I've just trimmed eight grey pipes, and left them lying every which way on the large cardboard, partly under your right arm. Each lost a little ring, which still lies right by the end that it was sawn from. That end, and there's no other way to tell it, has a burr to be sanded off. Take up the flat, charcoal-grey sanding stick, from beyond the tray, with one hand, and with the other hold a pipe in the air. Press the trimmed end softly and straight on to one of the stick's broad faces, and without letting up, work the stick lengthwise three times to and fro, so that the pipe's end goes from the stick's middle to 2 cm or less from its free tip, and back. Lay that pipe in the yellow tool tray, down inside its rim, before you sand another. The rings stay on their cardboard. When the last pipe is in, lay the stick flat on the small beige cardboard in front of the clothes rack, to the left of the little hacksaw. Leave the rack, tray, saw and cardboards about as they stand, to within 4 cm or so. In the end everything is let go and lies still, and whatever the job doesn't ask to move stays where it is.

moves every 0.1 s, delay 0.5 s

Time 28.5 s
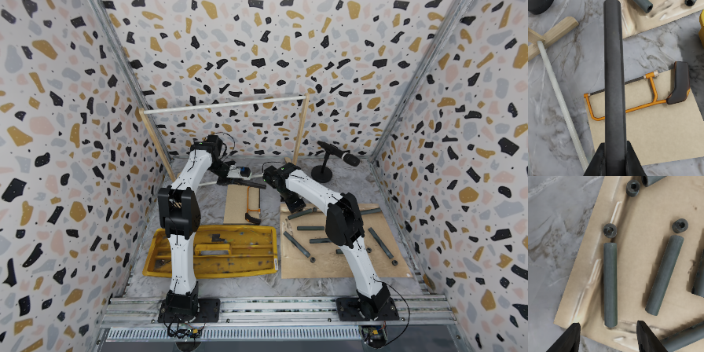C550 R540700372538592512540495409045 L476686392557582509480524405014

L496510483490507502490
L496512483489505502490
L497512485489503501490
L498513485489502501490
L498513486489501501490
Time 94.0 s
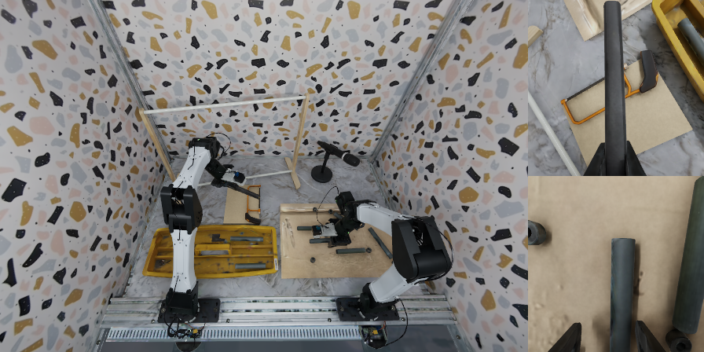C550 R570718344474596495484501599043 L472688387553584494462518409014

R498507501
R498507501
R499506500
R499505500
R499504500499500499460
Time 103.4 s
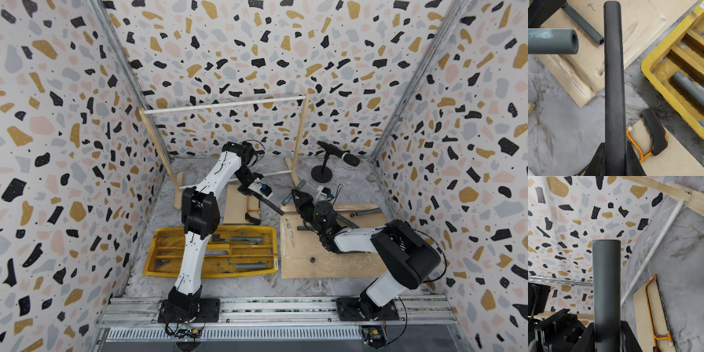C550 R533682378453515587535594503018 L499687374549585479438517423014

R496510489 L503501497
R497513490 L495501505499498500490
R498513491 L490501510500496499490
R498514492 L480501519500492499490
R498515492 L470502526500489499490
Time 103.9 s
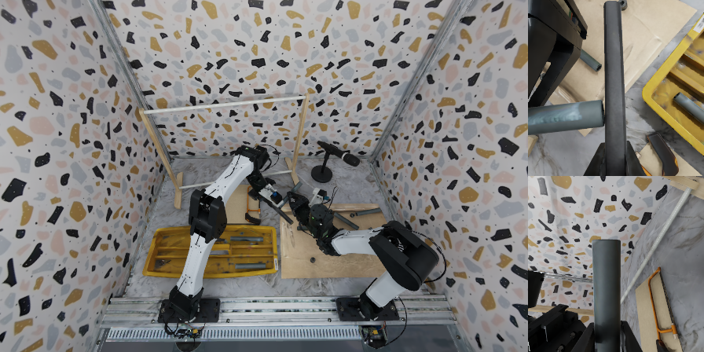C550 R528681375453514587535594504018 L509687367546585474430517431014

R498514493 L462502530500487499490
R499515493498498499490 L461502530500487499490
R499513494498498499490 L470502522499489499490
R498511496 L478501517499491499490
R497507497 L489501511499494499490
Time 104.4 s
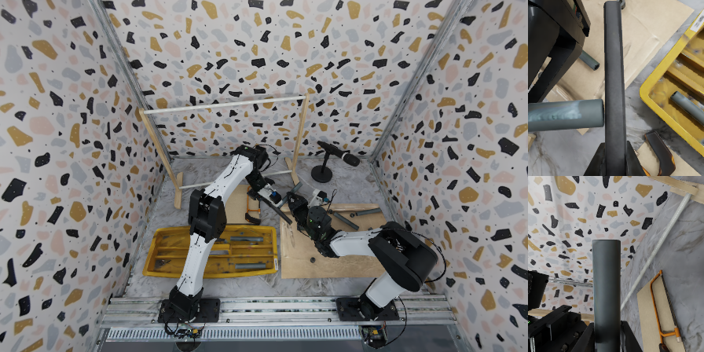C550 R528680374456512589535594504018 L507687368546585475431517429014

R497504498 L495501508500495498490
R497503498 L505501503500498498490
R497503498 L513502498499500498490
R498503498 L524502489499504498490
R498502499 L535501483499507498490
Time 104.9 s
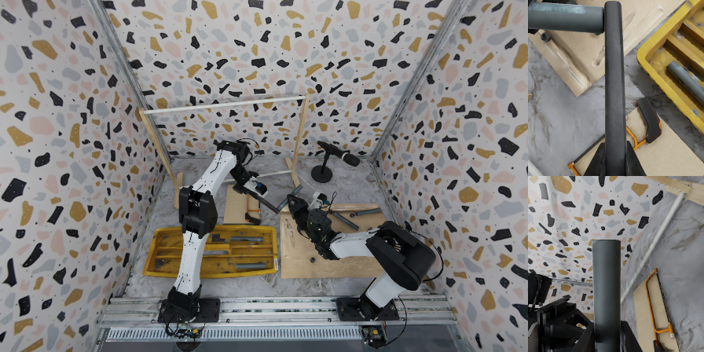C550 R528683373456513589536593504018 L494687376548585481440517422014

R498500499 L534501484499506497490
L535500481498506497490
L534500481498506496490
L528500486498504496490
L526500487498503496490
L524499490498502495490
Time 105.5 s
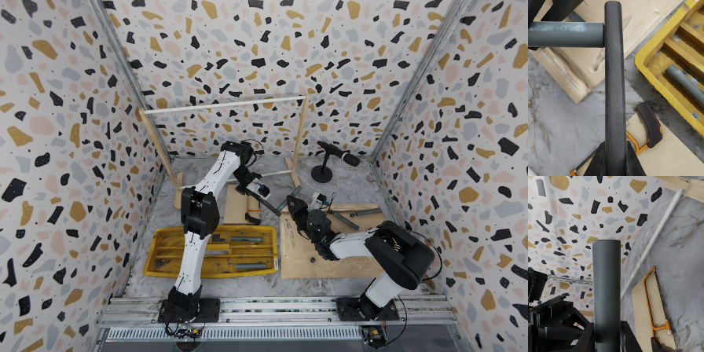C550 R528684373455514588536593503018 L498687373546586479435516426014

L518499495499500495490
L515499498499499495490
L507499506499496495490
L500499512499494495490
R499498501 L489499521499491495490
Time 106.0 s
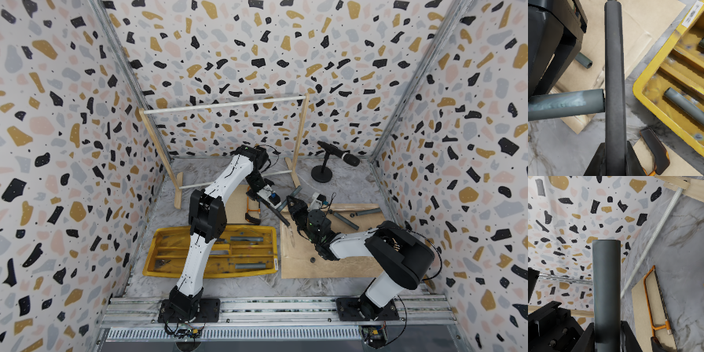C550 R528684373455514588536593503018 L507688366542587473427514433014

L479499528500487495490
R499498501 L479500528500488495490
R501498501 L476500529500487495490
R501498501 L475501528500487496490
R501498502 L482501523500489496490
R501498502 L484501521500490496490
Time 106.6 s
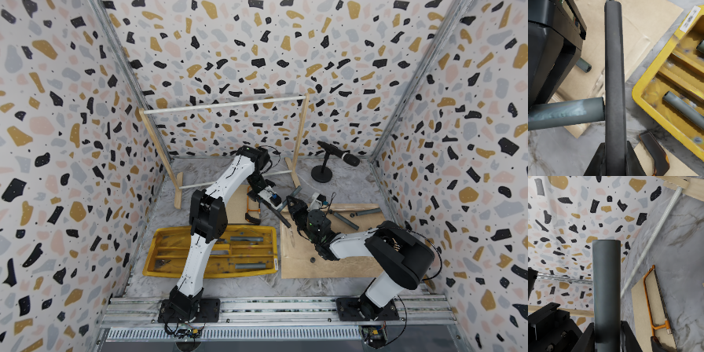C550 R528684372455515588536593503018 L506687366542586473428514432014

R502498501 L487501518500491496490
R502499501 L493501514500493496490
L497501512500494496490
L507501506500497497490
L515501500500500497490
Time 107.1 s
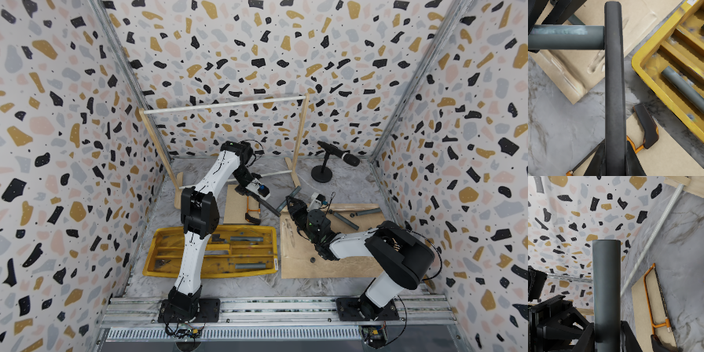C550 R527684372454515588536593503018 L495687374546586479437515424014

L527501492500503497490
L537501485500506497490
L535501486500506497490
L535501483499506496490
L534500482498506496490
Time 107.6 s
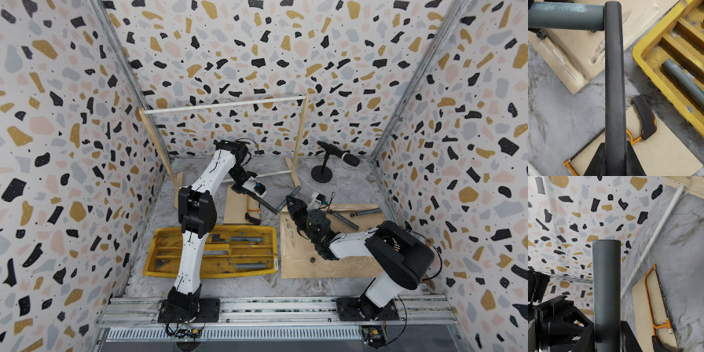C550 R527684373454514588536593503018 L492687376547586480440515422014

L527500486498504496490
L525500487498503496490
L523500489498502496490
L518500494498500495490
L515500497498499495490
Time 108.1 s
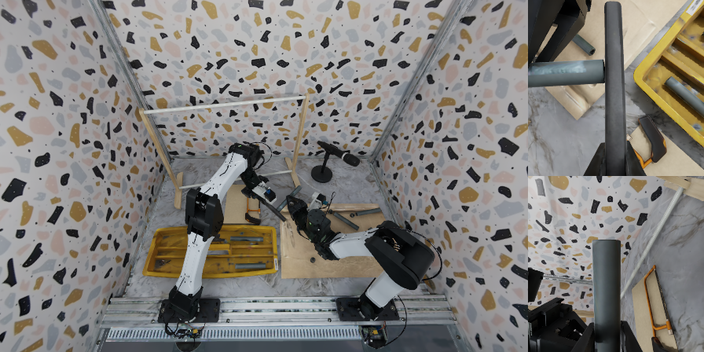C550 R528684373455514588536593503018 L503688370544587476431515429014

R498500499 L506500505499496495490
L499500511499494495490
L488500520499490495490
L478499528499487495490
L478500527499488495490
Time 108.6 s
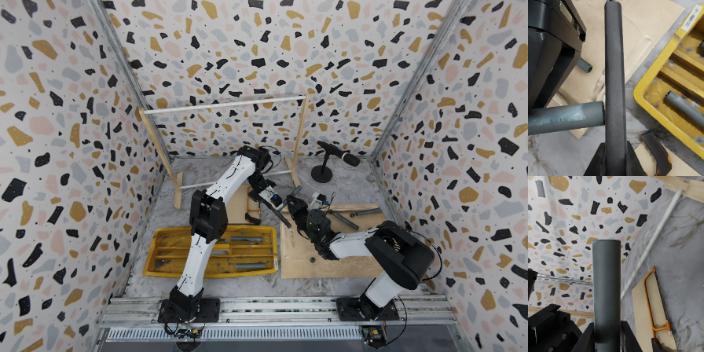C550 R528684373456514589536593503018 L508688365542587473426514434014

L475500528500487496490
L475500527500487496490
L482500521500490496490
L483500520500490496490
L486501517500491497490
L493501513500493497490
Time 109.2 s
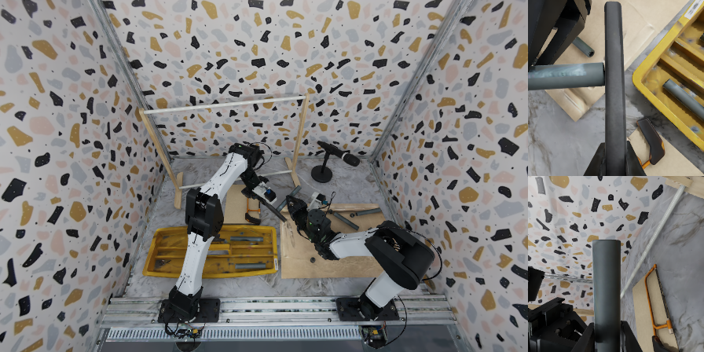C550 R527684373454514588536593504018 L501687370545586476433515427014

L497501511500494497490
L506501505500497497490
L514501500500500497490
L526501492500503497490
L536501485500506497490
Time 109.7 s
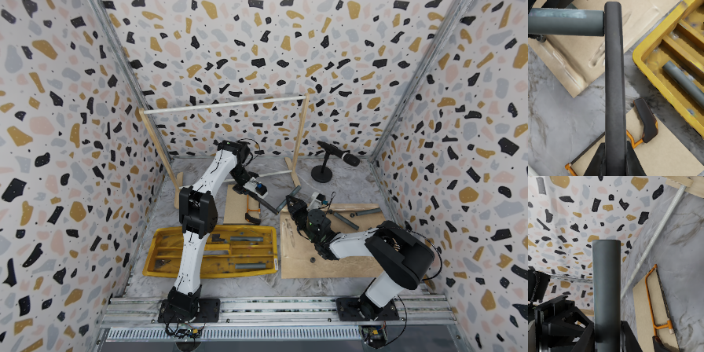C550 R527684373454514588536593504018 L493687375547586480439515422014

L534500485499506497490
L535500482499506496490
L532500483498505496490
L527500486498504496490
L525499486498503496490
L524499488498503496490
